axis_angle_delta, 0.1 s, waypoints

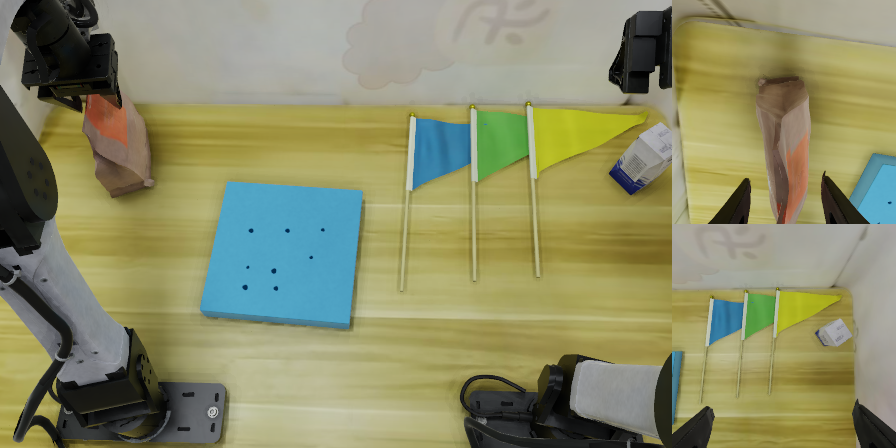R 279 -296 315, 49 -2 -87, -1 -100 1, 92. L 372 337 141, 8 1 -100, 13 -99 0, 46. Camera -83 -1 720, 44 3 -90, 3 -100 -2

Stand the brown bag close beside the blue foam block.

left position: 0.0 -0.1 0.0; rotation: -0.43 -0.25 0.87 0.3; gripper: 4.6
